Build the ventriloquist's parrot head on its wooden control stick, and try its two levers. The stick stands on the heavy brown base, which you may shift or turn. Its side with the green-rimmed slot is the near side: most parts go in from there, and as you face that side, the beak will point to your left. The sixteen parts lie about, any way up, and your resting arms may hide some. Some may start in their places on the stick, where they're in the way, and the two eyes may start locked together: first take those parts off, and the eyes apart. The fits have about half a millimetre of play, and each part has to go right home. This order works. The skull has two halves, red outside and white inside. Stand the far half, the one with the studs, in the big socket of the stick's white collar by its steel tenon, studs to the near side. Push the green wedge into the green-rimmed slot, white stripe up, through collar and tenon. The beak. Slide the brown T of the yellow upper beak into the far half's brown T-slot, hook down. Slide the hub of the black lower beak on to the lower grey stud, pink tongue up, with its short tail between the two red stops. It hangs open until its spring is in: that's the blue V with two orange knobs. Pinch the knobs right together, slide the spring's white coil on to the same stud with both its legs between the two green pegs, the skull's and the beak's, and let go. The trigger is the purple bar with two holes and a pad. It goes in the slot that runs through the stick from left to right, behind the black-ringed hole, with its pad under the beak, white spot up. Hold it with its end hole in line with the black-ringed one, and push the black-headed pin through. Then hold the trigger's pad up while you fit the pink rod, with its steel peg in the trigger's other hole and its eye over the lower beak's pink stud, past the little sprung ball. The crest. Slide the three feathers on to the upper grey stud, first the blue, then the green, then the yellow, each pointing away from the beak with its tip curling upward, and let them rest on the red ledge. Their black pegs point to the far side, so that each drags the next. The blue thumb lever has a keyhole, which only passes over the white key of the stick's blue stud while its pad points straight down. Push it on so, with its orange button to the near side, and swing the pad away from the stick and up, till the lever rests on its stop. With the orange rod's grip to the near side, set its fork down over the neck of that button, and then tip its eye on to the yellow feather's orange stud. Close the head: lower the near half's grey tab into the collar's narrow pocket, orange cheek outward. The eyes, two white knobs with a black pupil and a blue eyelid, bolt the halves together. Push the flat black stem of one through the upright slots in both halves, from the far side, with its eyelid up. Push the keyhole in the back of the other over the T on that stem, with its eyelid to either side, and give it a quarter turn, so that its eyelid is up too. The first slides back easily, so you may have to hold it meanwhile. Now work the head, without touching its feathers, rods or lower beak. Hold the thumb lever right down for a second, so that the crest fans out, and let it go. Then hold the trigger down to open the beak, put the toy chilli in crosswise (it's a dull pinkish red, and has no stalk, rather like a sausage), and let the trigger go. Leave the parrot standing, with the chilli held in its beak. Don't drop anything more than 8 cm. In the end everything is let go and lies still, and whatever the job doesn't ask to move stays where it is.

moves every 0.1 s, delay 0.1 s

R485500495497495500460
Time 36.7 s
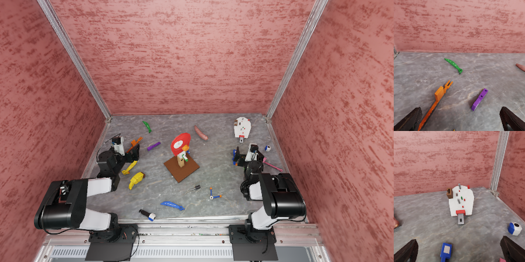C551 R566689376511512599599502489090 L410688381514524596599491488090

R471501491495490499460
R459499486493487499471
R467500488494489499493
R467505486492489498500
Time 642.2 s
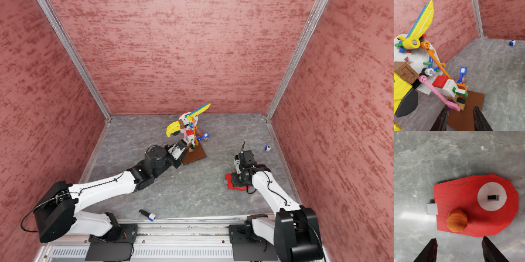C551 R551709338492596525599505513048 L486664362559526577569534436027

hold
hold
hold
hold
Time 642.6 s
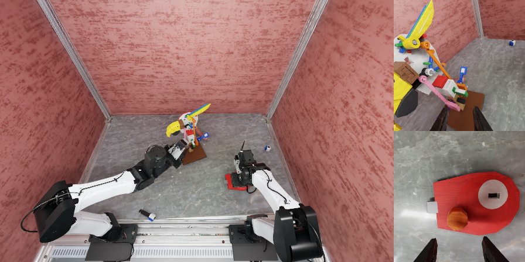C551 R551708337492597523599506513048 L486664362559526577569534436027

hold
R498509502501500500500
R497516504
R497517504502499500500
R497520502
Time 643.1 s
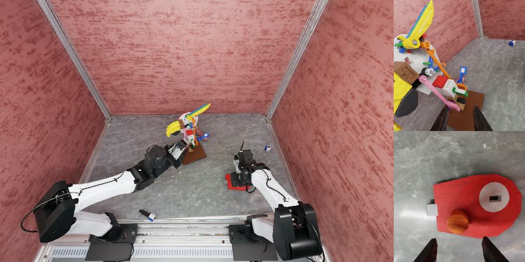C551 R551710338491597523599506513048 L486664362559526577569534436027

R497518503
R497517503
R498515502
R498513502
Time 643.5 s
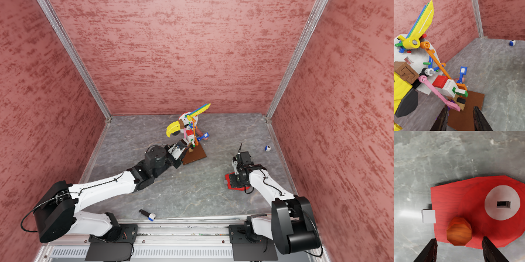C551 R550714339491597523599506514048 L486664362559526577569534436027

R498513501
R498514501
R499514500
R499512500
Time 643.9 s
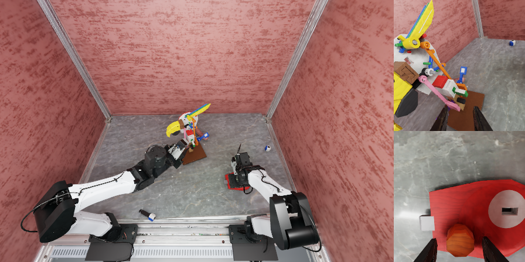C551 R550717340491597524599506515048 L486664362559526577569534436027

R500509499
R500507498
R500508496
R500508495
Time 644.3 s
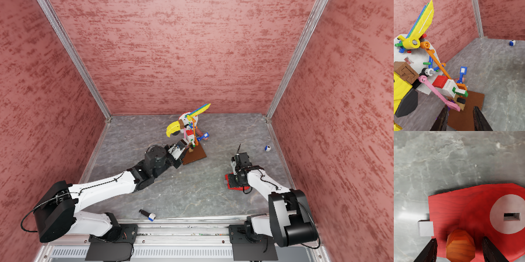C551 R549718341491596525599506515048 L486664362559526577569534436027

R500508495
R500507495
R500507495
R500507495
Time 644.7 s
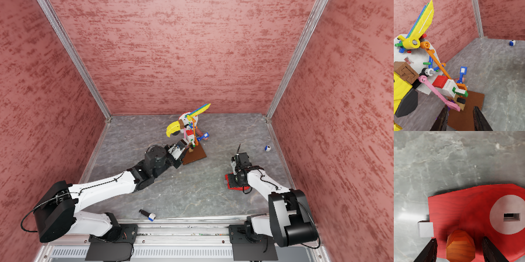C551 R549718341491596525599505514048 L486664362559526577569534436027

R502497492499501500500
R503486489499502501500
R504475486
R504467486
R503474491
R503486493
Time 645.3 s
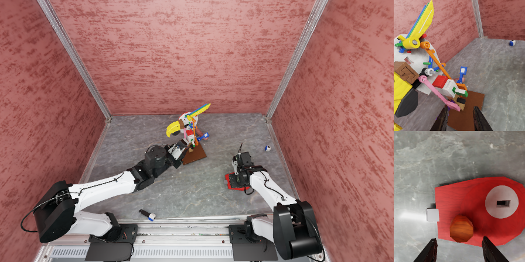C551 R549711339490596526599506514048 L486664362559526577569534436027

R503497493497502500500
R503498495
R502497498
R502497499
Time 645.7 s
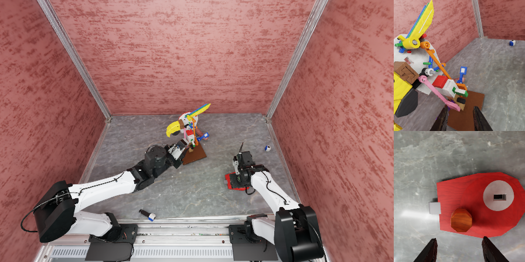C551 R550710337491597524599506514048 L486664362559526577569534436027

R501497501
R501496502
R500497502
R500498502
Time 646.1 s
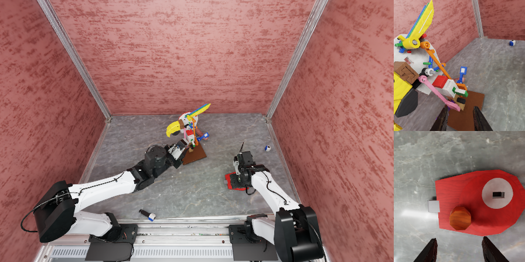C551 R550709337491597524599506513048 L486664362559526577569534436027

hold
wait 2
R499508503
R499515505501499499500
R499516505
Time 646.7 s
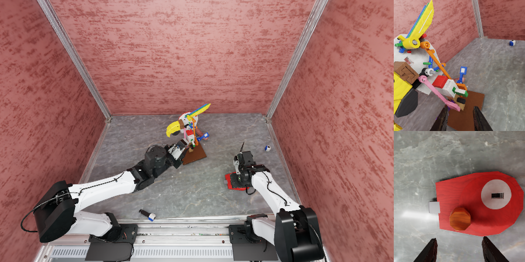C551 R550709338491596525599506513048 L486664362559526577569534436027

R499521502
R499521501
R499521501
R500518500
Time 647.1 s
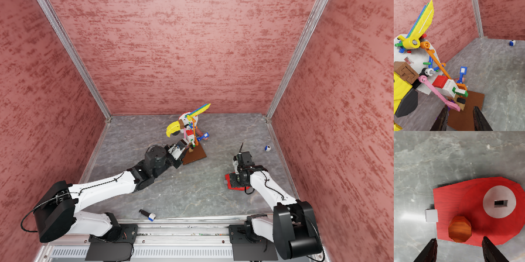C551 R550713339491596526599506512048 L486664362559526577569534436027

R500516500
R500516500
R500517499
R500518498
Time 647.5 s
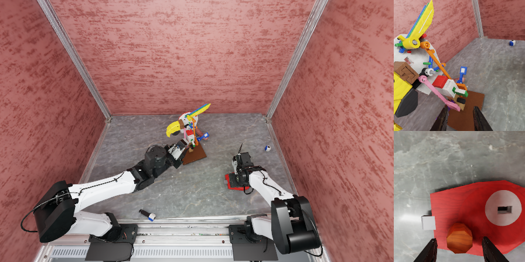C551 R550716341491596526599506512048 L486664362559526577569534436027

R500515498
R500513497
R500510496
R500510495
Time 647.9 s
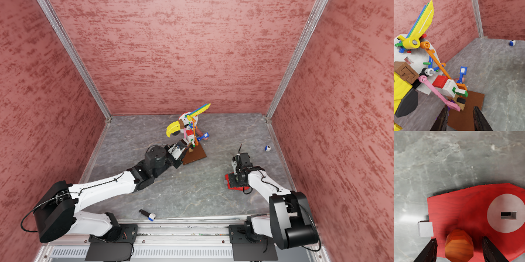C551 R550717341491596527599506512048 L486664362559526577569534436027

R500510493
R500510493498499498500
R500508494498499498500
R501507494
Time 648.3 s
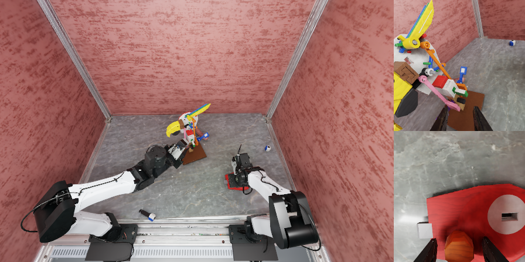C551 R550718342491596527599506512048 L486664362559526577569534436027

R501507494
R500507494
R502497491497500500500
R503486488
R503475485497500501500
R502466486
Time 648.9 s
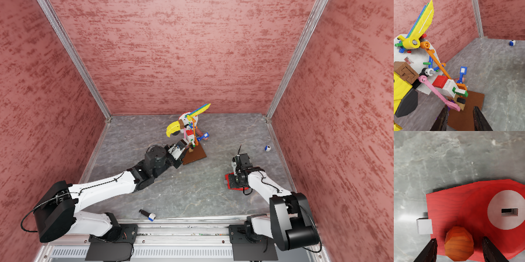C551 R550718340491596526599505512048 L486664362559526577569534436027

R501472492
R501485493
R502496492496499500500
R501498495497499500500
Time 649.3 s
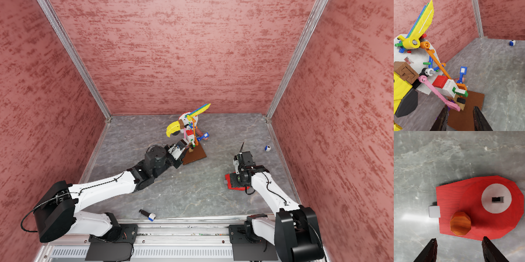C551 R550710338491596526599506512048 L486664362559526577569534436027

R501497498
R500496500
R500496501
R500497501
